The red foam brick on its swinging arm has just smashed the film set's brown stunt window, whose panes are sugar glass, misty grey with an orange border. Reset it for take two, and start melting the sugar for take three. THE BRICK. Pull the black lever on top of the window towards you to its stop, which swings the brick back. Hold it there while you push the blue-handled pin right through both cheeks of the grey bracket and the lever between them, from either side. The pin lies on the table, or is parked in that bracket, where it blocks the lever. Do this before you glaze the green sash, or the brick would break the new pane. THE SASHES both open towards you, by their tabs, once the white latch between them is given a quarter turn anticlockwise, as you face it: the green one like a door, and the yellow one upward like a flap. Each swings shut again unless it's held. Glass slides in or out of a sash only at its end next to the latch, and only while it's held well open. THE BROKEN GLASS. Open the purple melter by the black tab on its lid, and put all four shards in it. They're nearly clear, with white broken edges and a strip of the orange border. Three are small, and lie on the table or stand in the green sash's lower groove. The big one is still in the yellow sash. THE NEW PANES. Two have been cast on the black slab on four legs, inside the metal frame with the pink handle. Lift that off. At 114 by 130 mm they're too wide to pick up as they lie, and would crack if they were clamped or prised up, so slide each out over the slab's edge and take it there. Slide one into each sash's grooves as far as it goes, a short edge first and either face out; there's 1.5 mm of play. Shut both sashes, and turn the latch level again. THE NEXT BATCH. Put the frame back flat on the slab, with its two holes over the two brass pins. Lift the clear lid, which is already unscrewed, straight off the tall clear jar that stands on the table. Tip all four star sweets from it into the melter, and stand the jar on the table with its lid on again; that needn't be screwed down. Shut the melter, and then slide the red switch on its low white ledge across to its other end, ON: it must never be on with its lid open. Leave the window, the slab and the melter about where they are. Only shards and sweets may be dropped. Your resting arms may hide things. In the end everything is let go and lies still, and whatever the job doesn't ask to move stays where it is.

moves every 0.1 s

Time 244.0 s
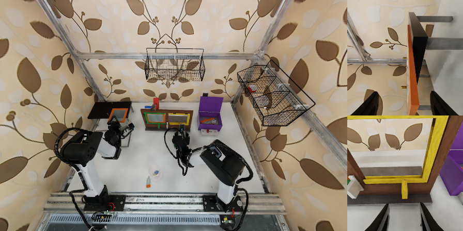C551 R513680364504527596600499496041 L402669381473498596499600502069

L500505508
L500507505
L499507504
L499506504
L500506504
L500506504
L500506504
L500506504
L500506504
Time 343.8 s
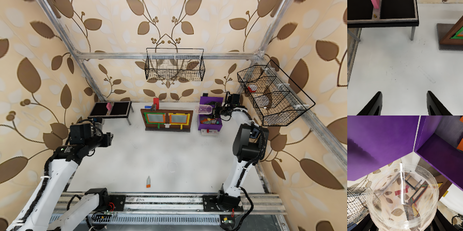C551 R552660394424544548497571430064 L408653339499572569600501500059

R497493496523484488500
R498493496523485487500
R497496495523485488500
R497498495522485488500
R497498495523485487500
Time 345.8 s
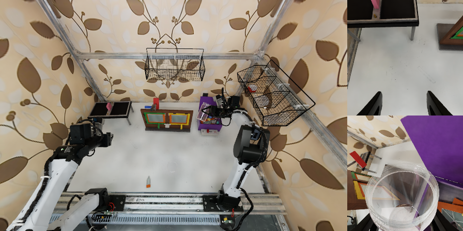C551 R551663389426546549565568535064 L408653339499572569600501500059

R480488469517505487500
R478482474519508487500
R480487476518511488500
R484495475514513490500
R484494476515514490500
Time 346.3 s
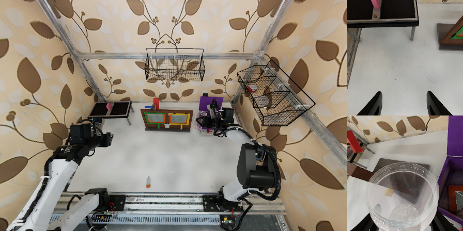C551 R541664374438548561577550539064 L408653339499572569600501500059

R485492476516516490500
R486492476515515491500
R485491477515516491500
R485492479516517490500
R487495479515517491500
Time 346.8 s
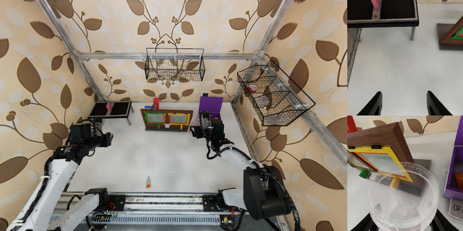C551 R531667361453547575588532535064 L408653339499572569600501500059

R486496480515518491500
R486496482516520491500
R487495484515519493500
R487496485515520493500
R488495487516522493500
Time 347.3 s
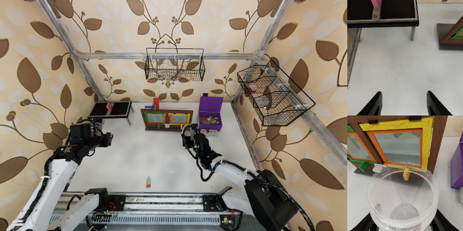C551 R519670351469541585595514528064 L408653339499572569600501500059

R488496488516521494500
R490504488514520494500
R496505490513520495500
R498503492512519497500
R501498494510515499500
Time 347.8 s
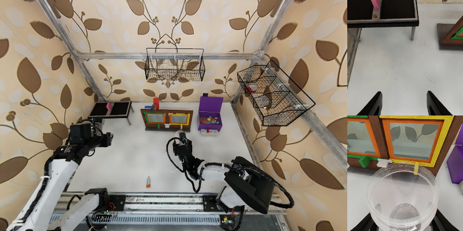C551 R510676345485533593599499516064 L408653339499572569600501500059

R507498498508512502500
R508499501507510504500
R506503500505507504500
R505506498503505503500
R504505497503503503500
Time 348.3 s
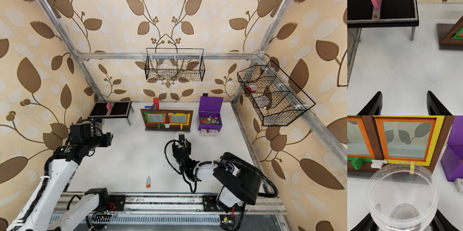C551 R510678346492528596600498509064 L408653339499572569600501500059

R504505497502503502500
R503507496502503502500
R503507496502502502500
R504505496502502502500
R504502496501502502500
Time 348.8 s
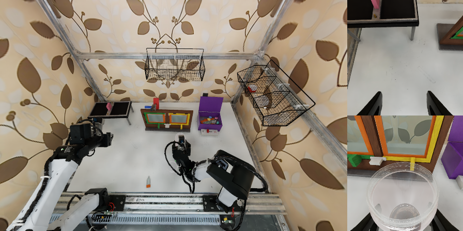C551 R510681345493528596600498508064 L408653339499572569600501500059

R504498497501502502500
R504498497
R504498497
R504498497
R504498497
R503498497
R502498497
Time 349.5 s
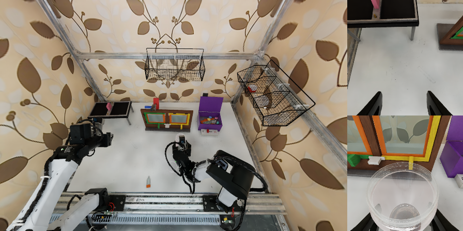C551 R511682345494528596600499507064 L408653339499572569600501500059

R501497499
R501497499
R501497499
R501497499
R501497499
R500497500
R500496500
R500496500
R500496500
R500496500
R500496500
R500496500
R500497500
hold
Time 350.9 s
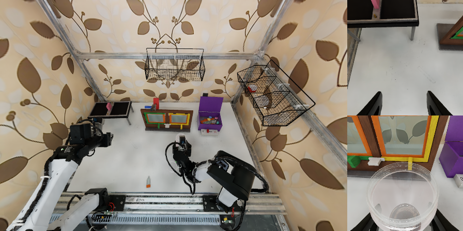C551 R511681345494527596600500506064 L408653339499572569600501500059

hold
hold
R500503500
R500506500
R500509500
R500513500
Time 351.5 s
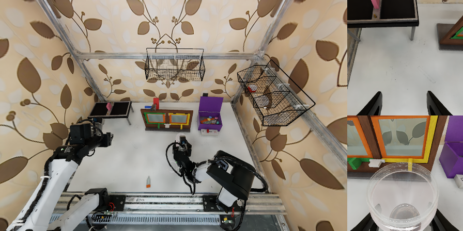C551 R511681345494526596600501506064 L408653339499572569600501500059

R500516500
R500516500
R499515500
R499515500
R499515500
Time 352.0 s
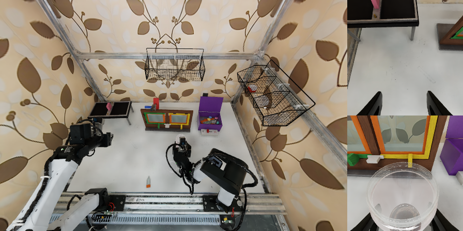C551 R511684345494525597600502506064 L408653339499572569600501500059

R500517499
R500500500500500500500
R500500500500500500500
hold
R500503500
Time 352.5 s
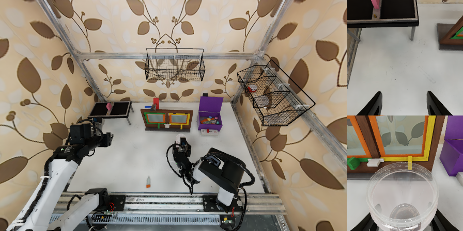C551 R511683345494523597600504505064 L408653339499572569600501500059

R500503500
R500503499
R500503500499500499531
R500503500499500499531
R500503500499500499518
R500503500
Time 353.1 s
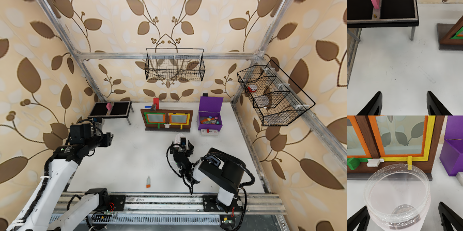C551 R511683345494523597600504505094 L408653339499572569600501500059

R500504500
R500504500
R500503499
R500503499
R500503499
R500503500
R501499485
R501494471
R502493471
R505492470499500498500
R508496468497501496500
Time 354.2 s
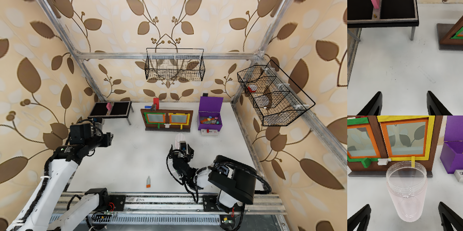C551 R510679335491522597599506508094 L408653339499572569600501500059

R506503468493495493500
R502507474490490491500
R501516481487486487500
R496522482485482484500
R492525481483478484500
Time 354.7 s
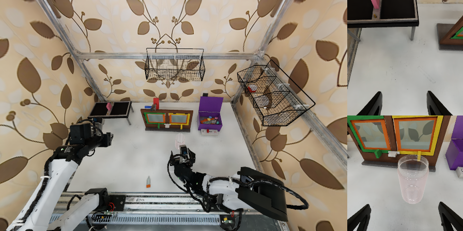C551 R509676326479530593598503521094 L408653339499572569600501500059

R491525480483476483500
R489524479483475483500
R489524479483474483500
R488522479483474484500
R486517479483473486500
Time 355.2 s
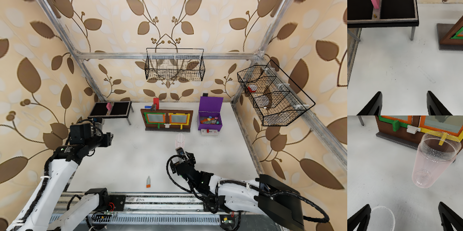C551 R506682320463551578589495546094 L408653339499572569600501500059

R484513478484473487500
R484512477484473488500
R488510481488479490500
R489509483488480491500
R490507484489481492500
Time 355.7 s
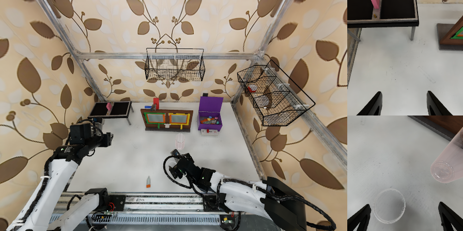C551 R503686314453566558575495566094 L408653339499572569600501500059

R490504486490482493500
R491503488492486495500
R493505488492487495500
R493506489492487495500
R493505489492486494500
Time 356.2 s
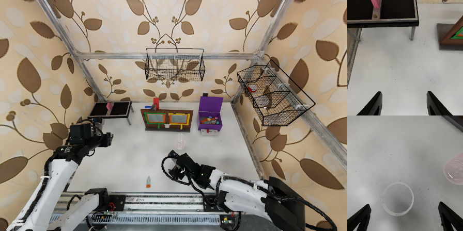C551 R501687310450573546565497576094 L408653339499572569600501500059

R492504489492485494500
R493503491493488496500
R495502493495491497500
R496502495496494498500
R496501497497496499500
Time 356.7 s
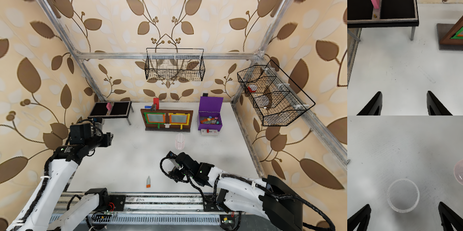C551 R500688308449577538559499581094 L408653339499572569600501500059

R496499498498496500500
R496499499498497500500
R496499499498497500500
R496498499498497500500
R496499499498497500500
R496499499498497500500
R496498499499497500500
R496499499499497500500
R496499500499497500500
R496499500498497500500
R496498500499497500500
R496498499499497500500
R496499500499497500500
R496499500499497500500
R496499500499497500500
R496498500499497500500
R496499499498497500500
R496498500
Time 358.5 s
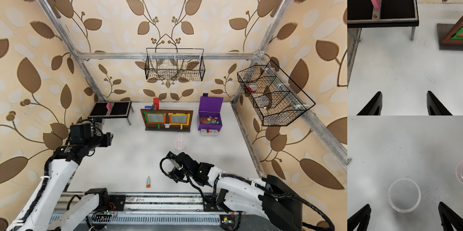C551 R500688308449578537557499582094 L408653339499572569600501500059

R497498500
R497498500
R497499500
R497499500
R496507501
R494514503
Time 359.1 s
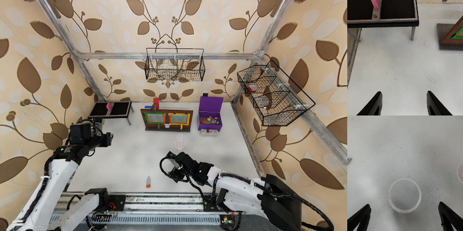C551 R500689308449578536557500582094 L408653339499572569600501500059

R494513503
R494514503
R494513502
R495515502
R496513501
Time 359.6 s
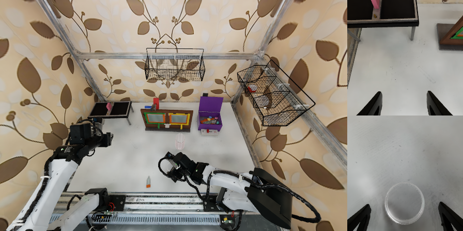C551 R498694309450579536557500582094 L408653339499572569600501500059

R496511501
R496510501
R497510501
R497511500
R497511500
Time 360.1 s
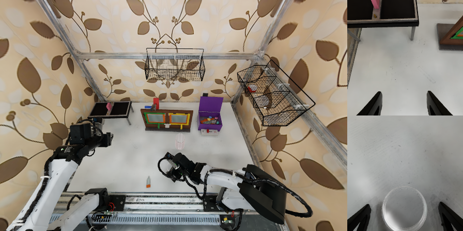C551 R497697310449578536557500582094 L408653339499572569600501500059

R498509499
R499507499
R500504498499498500495
R500505498499498500495
R501505498499498500494
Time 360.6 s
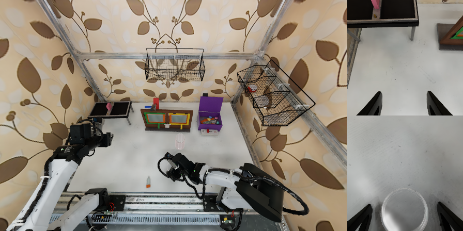C551 R496698310448578536557500582089 L408653339499572569600501500059

R501505498499498500494
R501506497499498499494
R501506497499498499494
R501506497498498499494
R501506497499498499494
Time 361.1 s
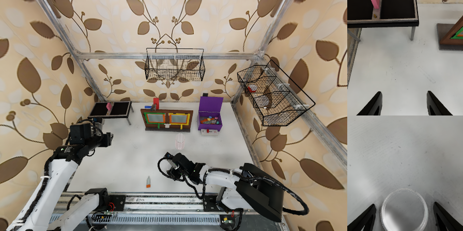C551 R496698311448577537557499582078 L408653339499572569600501500059

R501506497499498499494
R501506497499498499494
R502506497498498499494
R502506497498498499494
R501505497498499499494
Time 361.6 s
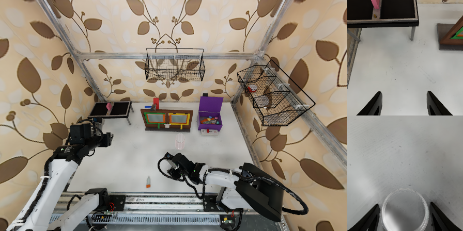C551 R496698310448577536557499582068 L408653339499572569600501500059

R501504498499499499494
R501504498499499499494
R502504498499499499495
R502504498499499499495
R501505498499499499507
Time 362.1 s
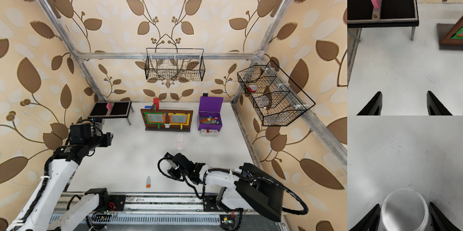C551 R496698310448577536557499582067 L408653339499572569600501500059

R501504498
R501504498
R502504498
R502504498
R502504498
R502505498
R501505498
R502504498
R501504498
R502504498
R501504498
R501504498
R501504498
R502504498
R502504498
R502504498
R502504498
R502504498
R502504498
R502504498
R502504498
R502481499
R502457501499501499500
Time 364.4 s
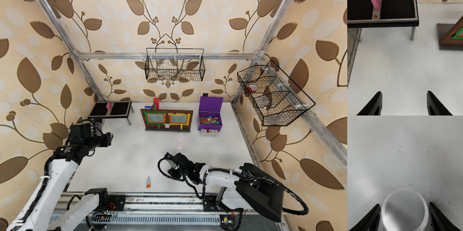C551 R497697310449578535556500583067 L408653339499572569600501500059

R507437509499505499500
R509423519500509501500
R518428524499512500500
R526437522497514497500
R528444524496515496500
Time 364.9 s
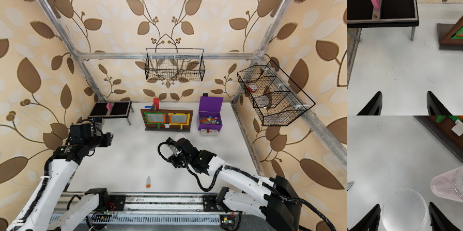C551 R499670320451576542565499576067 L408653339499572569600501500059

R527444527497516497500
R524459532498516498500
R521476536497515498500
R517490534497513497500
R513495533498511498500
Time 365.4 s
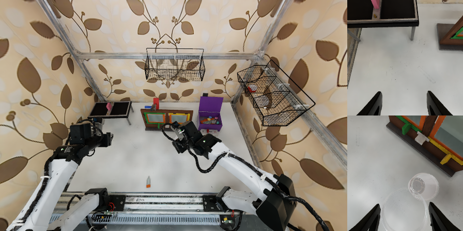C551 R506660334461579547577500564067 L408653339499572569600501500059

R508492531501509501500
R506490529503508502500
R503489526504506502500
R499485522505505503500
R497486516505503504500
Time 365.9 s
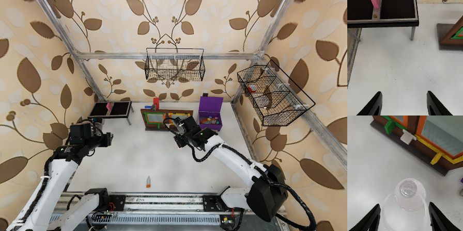C551 R509663342467582547582500558067 L408653339499572569600501500059

R497488512505503504500
R497491509505502503500
R498495508504502503500
R499499506504502502500
R500502505503502502500
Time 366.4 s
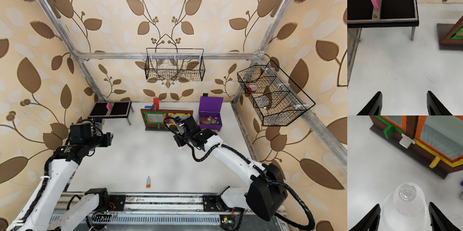C551 R509664343466580549582500557067 L408653339499572569600501500059

R500501505503502502500
R499496505503502502500
R499494505503502502500
R499492505503502502500
R499493505503502502500
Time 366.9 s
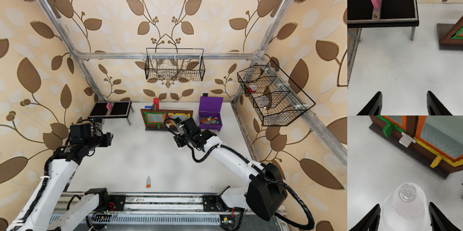C551 R509665343465580550582500557067 L408653339499572569600501500059

R500493504502502501500
R500493504
R500493504
R500493504
R500492504502502501500
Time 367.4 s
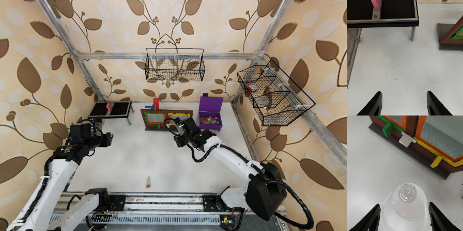C551 R508666344466580550582500557067 L408653339499572569600501500059

R500492504502502501500
R500492504502502501500
R500491503502502501500
R500491503503502502500
R500491503503502502500
R500491504502502502500
R500491503502502501500
R500491503502502501500
R500491503502502501500
R500491503502502502500
R500491503502502502500
R500492503502501501500
R500492503502501501500
R500492503502501501500
R500491503503501501500
R500492503502501501500
R501492505502501502500
R503493507503501502500
R503495507503500502500
R501496507503499502500
R499499504
R498502502
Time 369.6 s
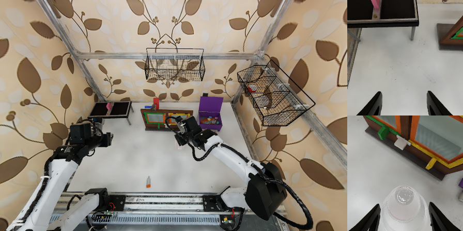C551 R510665346466578552583500556067 L408653339499572569600501500059

R498506500
R499508500
R499509500
R498509500
R498510500
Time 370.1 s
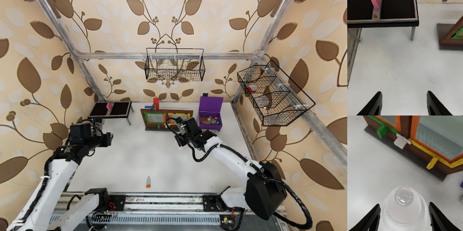C551 R510668346465578552583499556067 L408653339499572569600501500059

R498510500
R498511500
R498511500
R498511500
R498511500
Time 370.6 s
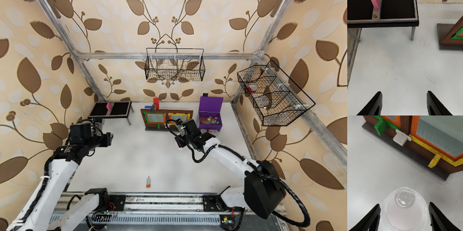C551 R510671346465578552583499556067 L408653339499572569600501500059

R498510500
R499513499
R500515497
R501518496497499499500
R502519495496499498500
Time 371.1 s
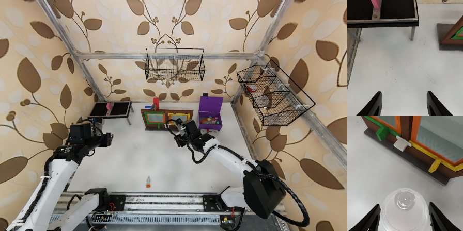C551 R509671348463575555583500556067 L408653339499572569600501500059

R500500500500500500500
R500500500
hold
hold
R500501499500500500526
R500501499500500500526
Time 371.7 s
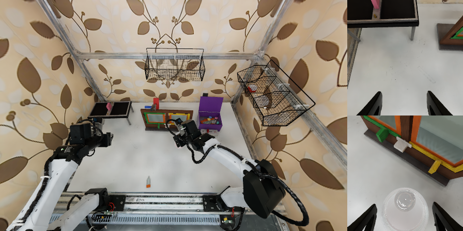C551 R509671348463574556583500556084 L408653339499572569600501500059

R500501499500500500516
hold
hold
hold
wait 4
R502484497
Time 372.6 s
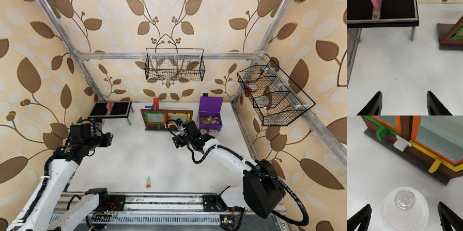C551 R509671348463575555583500556092 L408653339499572569600501500059

R503467495
R499460487498501500495
R492454481497503500495
R485472471493506499494
R481492463489509496494
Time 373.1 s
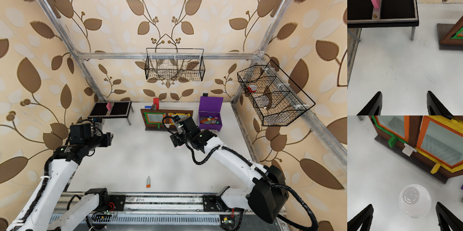C551 R504660342463577553583501556085 L408653339499572569600501500059

R482506460487511495494
R491506474490511496494
R491507477490513496494
R488506476490514496494
R481505471489514495494
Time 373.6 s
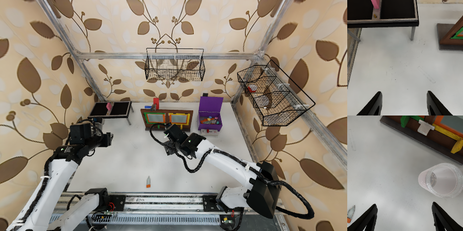C551 R496664329472585544587504548075 L408653339499572569600501500059

R486503476491511496494
R490505477491512496494
R490508475491513495494
R484510471489514495494
R487507477492511496494
